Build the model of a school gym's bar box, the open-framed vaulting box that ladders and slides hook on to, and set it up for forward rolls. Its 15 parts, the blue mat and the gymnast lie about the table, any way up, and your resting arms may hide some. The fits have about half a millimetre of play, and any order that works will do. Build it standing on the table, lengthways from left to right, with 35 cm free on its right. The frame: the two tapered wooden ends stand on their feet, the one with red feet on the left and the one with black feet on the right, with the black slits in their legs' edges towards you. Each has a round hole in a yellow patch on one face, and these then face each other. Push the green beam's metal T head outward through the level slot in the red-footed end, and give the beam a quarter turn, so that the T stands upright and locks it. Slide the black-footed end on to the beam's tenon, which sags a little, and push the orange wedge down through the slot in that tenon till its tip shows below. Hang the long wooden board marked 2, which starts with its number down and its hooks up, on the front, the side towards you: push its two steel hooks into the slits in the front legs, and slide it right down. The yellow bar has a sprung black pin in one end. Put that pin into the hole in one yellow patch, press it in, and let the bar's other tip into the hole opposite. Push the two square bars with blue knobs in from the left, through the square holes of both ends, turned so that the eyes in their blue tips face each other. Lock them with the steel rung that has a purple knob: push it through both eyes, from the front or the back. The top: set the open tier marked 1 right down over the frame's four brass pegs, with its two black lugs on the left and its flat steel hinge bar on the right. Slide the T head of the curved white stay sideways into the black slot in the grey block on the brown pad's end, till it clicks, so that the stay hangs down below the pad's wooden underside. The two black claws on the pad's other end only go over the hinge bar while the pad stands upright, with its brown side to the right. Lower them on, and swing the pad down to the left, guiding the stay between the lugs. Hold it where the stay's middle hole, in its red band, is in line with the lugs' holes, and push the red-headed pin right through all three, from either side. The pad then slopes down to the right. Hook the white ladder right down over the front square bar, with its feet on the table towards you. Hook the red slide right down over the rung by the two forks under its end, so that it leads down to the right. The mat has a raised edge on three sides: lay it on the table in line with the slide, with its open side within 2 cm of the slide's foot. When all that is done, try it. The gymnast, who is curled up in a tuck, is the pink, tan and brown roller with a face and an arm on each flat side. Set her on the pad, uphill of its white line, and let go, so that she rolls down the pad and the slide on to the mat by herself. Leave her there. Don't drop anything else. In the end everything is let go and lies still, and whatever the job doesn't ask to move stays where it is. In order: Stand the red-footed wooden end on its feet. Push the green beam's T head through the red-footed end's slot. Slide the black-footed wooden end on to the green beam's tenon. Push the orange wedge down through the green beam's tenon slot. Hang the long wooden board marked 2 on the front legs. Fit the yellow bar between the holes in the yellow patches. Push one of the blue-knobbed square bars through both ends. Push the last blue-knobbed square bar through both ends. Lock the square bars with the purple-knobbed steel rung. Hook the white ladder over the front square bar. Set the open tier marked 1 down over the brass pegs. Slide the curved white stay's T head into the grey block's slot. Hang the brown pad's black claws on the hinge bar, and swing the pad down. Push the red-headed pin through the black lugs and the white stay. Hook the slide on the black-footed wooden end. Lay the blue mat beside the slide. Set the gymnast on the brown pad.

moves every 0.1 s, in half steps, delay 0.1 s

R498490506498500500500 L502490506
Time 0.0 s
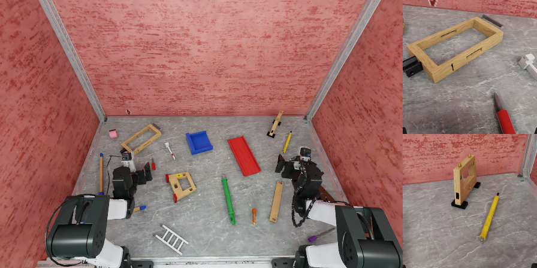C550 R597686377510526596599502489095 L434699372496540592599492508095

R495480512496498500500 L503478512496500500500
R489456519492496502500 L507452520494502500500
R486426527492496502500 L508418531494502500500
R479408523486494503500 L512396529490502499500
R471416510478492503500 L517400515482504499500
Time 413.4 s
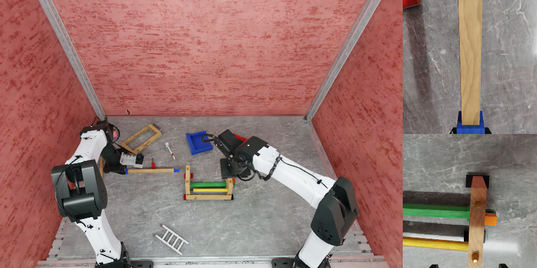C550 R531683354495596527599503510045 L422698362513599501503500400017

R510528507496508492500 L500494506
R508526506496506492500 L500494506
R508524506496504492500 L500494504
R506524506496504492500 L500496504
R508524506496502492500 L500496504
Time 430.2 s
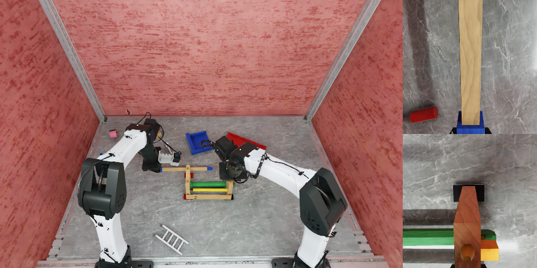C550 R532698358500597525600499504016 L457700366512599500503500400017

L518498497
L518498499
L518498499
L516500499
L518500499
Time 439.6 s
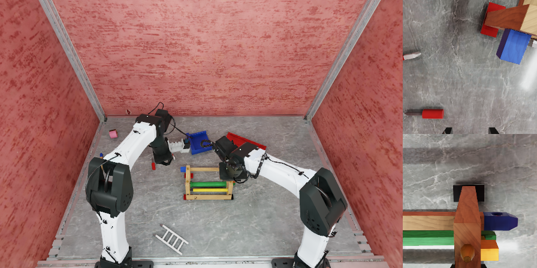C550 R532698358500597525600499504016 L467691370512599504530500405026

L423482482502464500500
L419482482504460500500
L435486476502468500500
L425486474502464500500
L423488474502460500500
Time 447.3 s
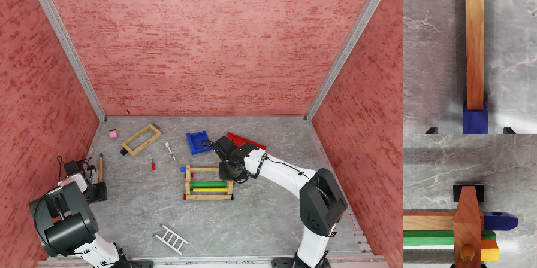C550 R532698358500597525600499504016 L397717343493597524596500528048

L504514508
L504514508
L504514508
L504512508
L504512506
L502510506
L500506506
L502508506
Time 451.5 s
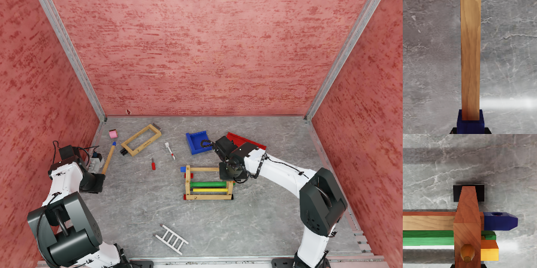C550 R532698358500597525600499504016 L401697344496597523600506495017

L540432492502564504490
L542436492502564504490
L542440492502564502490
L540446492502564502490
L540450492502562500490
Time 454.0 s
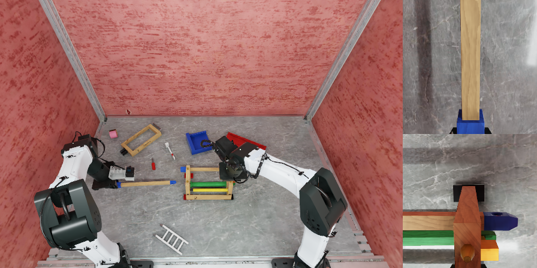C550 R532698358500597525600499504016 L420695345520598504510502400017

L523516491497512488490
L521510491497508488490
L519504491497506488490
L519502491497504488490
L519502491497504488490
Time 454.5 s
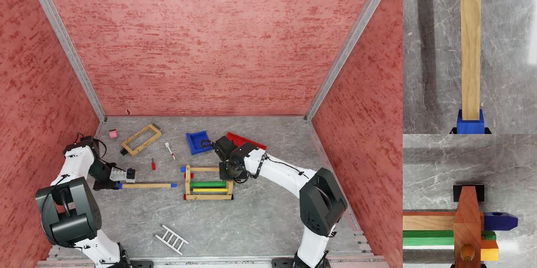C550 R532698358500597525600499504016 L420697345521598503505502400017

L519502491497504490490
L519502491497502490490
L517502491497502490490
L517502491497502490490
L517502489497502490490
L517502489497502490490
L517502489497502490490
L517502489497502490490
L517502489497502490490
L515502491497502490490
L513500491496502492490
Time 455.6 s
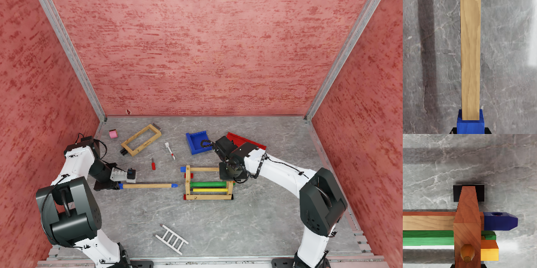C550 R532698358500597525600499504016 L421698345522597503504502400017

L508500492496502494490
L506500492
L504500492
L504500494
L504500494
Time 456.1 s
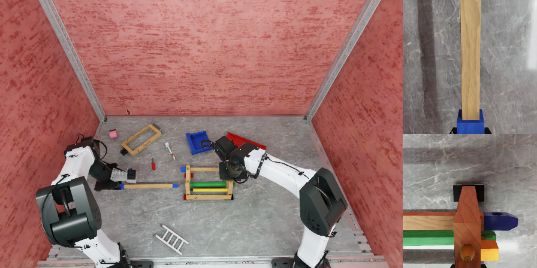C550 R532698358500597525600499504016 L422698345525597502503501400017

L504500494
L502500494
L504500494
L504500494
L504500494
L506504496
L512508497
L512510499
L516510501
L514512507
L512510507
L514510507498498498490
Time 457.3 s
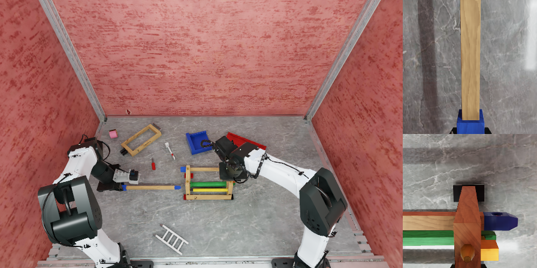C550 R532698358500597525600499504016 L425699344525597500502500400017

L514508507
L516506507
L518502507
L516502505
L514502503
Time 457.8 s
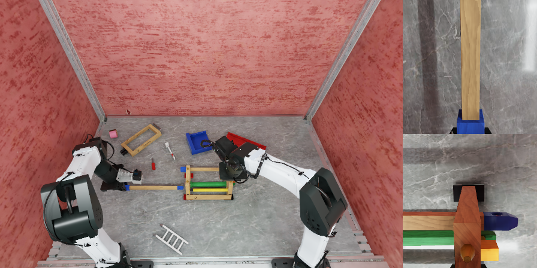C550 R532698358500597525600499504016 L427700345526597499501499400017

L508500502
L504498504
L502496504
L502496504
L502496504
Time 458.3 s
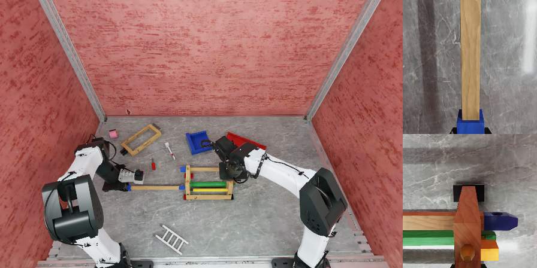C550 R532698358500597525600499504016 L429701345526596498502498400017

L502496504
L502496504
L502496504
L502496504
hold
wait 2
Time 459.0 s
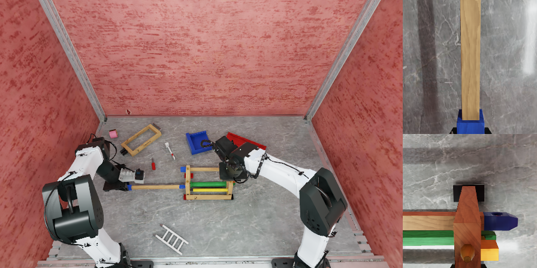C550 R532698358500597525600499504016 L429701345526596499503498400017

hold
L502498500
L504498500
L508498500
L510498499
L512500499
L514500499
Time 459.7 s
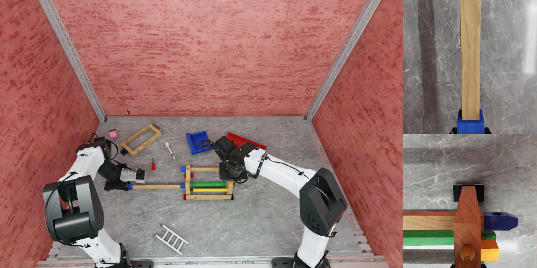C550 R532698358500597525600499504016 L430700345526597500502499400017

L514500499
L516500499
L516498499
L514498499
L510500499
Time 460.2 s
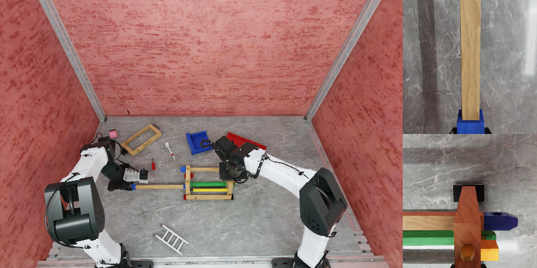C550 R532698358500597525600499504016 L433700345526597500502499400017

L504500498
hold
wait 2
L506500498
L512500499
L514498501
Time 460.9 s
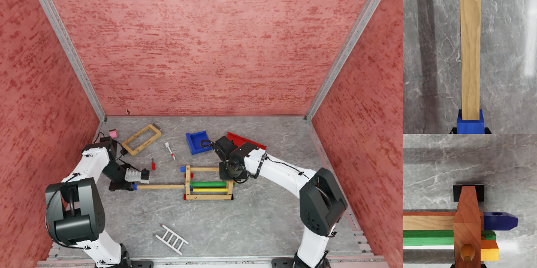C550 R532698358500597525600499504016 L434700345526597499503499400017

L516498501
L516500499502498500490
L516500499
L516498499
L518498501
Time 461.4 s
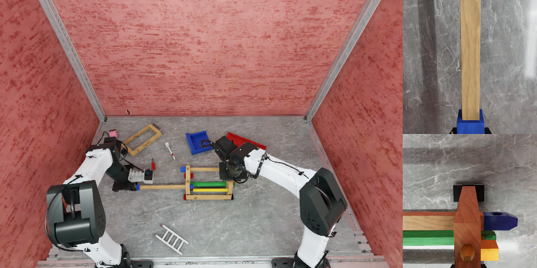C550 R532698358500597525600499504016 L437700345526597500503500400017

L516500501
L516500501
L516500501
L516500501
L516500501
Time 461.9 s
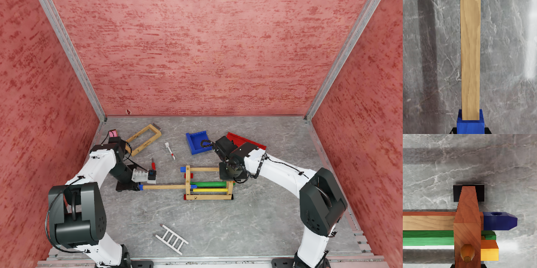C550 R532698358500597525600499504016 L441700345526597500503500400017

L516500501
L516498501
L516500501
L516500501
L516500501
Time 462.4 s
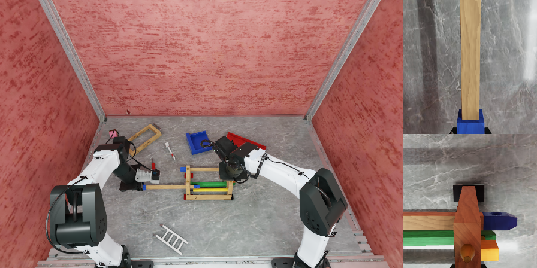C550 R532698358500597525600499504016 L444700345526597500503500400017

L516500501
L516500501
L516500503
L516500503
L518500503
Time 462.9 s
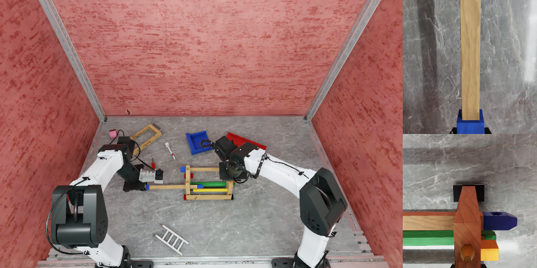C550 R532698358500597525600499504016 L447700345526597500503500400017

L516500503
L516500503
L516500503
L514500503
L514500503
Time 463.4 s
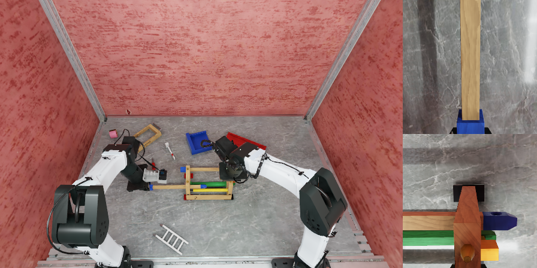C550 R532698358500597525600499504016 L450700345526597500503499400017

L516500503
L516500503
L516500503
L516500503
L514500503
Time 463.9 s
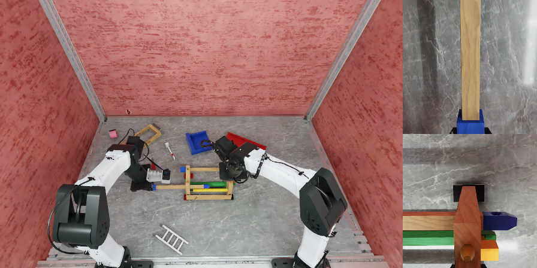C550 R532698358500597525600499504016 L454700345526597500503499400017

L516500503
L516500503
L514500505
L514500505
L516500505
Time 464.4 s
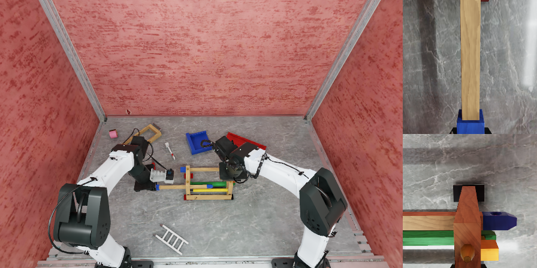C550 R532698358500597525600499504016 L457700345526597500503499400017

L516500505
L516500505
L516500505
L516500505
L518500505
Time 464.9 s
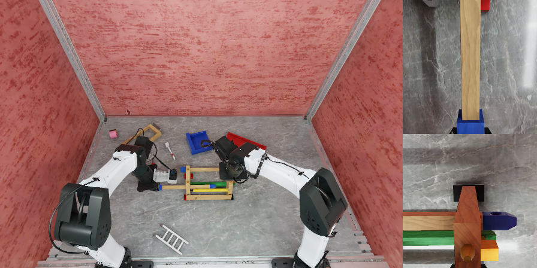C550 R532698358500597525600499504016 L460700345526597500504499400017

L518500507
L516500507
L516500507
L518500507
L516500509
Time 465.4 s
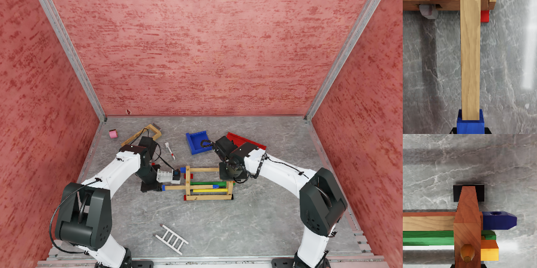C550 R532698358500597525600499504016 L463700345526597500504499400017

L518500509
L518500509
L517500511
L517500511
L517500513
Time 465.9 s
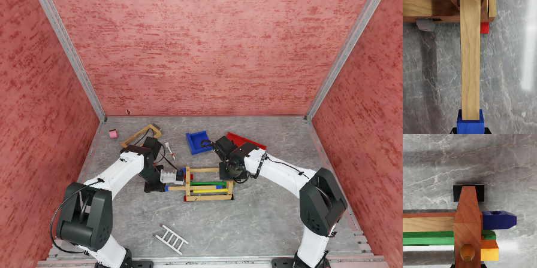C550 R532698358500597525600499504016 L466700344526597500504499400017

L517500515
L519500515
L521500517
L519500517
L513500519
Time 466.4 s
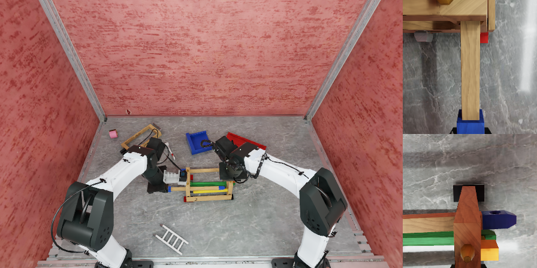C550 R532698358500597525600499504016 L469700344526597499504498400017

L509500519
L507500518
L505500518
L505500518
L505500520
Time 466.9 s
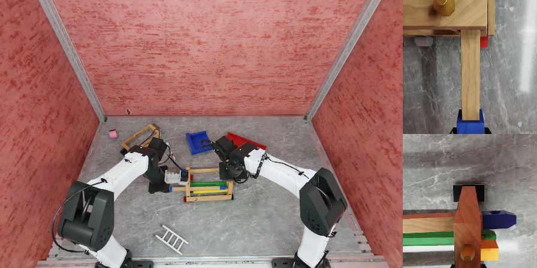C550 R532698358500597525600499504016 L470700343526597499504498400017

L505500518
L505500520
L505500518
L505500518
L505500518
L505500518
L505500518
L503500518
L499500514
L499500512
L497500510
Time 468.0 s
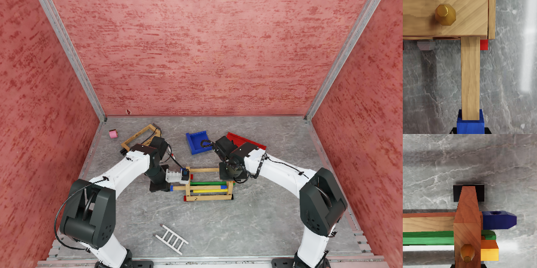C550 R532698358500597525600499504016 L471700345526597499503498400017

L497500510
L497502510
L497500510
L497500510
L497500510
L497500510
L497502510
L497502510
L500502508
L500500508
L500500508
L497500510
L497500510
L498500508
L500500508
L500502508
L498502508
L498500508
L498500508
L500500508
L498500508
L498500508
L498500508
L500500508
L500502508
L500500508
L498500508
L498500508
L498502508
L500502506
L500500506
L500502508
L498500508
L498500508
L498500508
L502502506504500500490
L504502506
L508502506504498498490
L508502504
L512502505
L512502503
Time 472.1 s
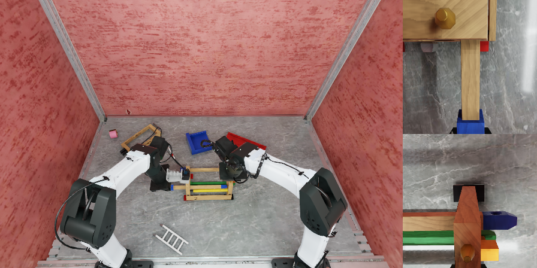C550 R532698358500597525600499504016 L471700345526597500503499400017

L514502503
L512502503
L512502503
L512502501
L514502501
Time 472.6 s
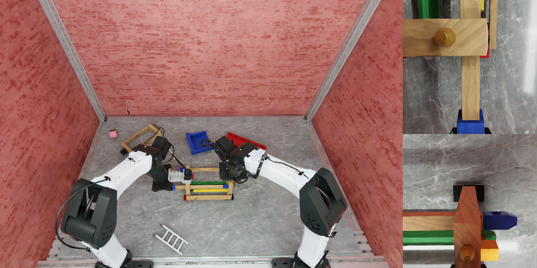C550 R532698358500597525600499504016 L473700346526597501503500400017

L516502501
L516502501
L518500501
L514500501
L514500501
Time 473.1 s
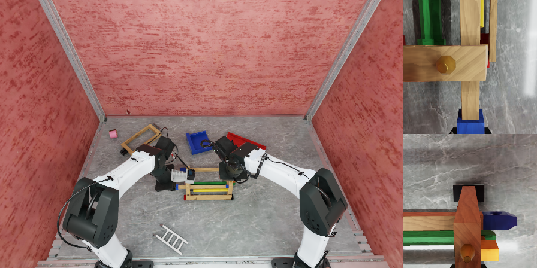C550 R532698358500597525600499504016 L476700346526596501503500400017

L514500501
L512500501
L514500501
L516500501
L514500501
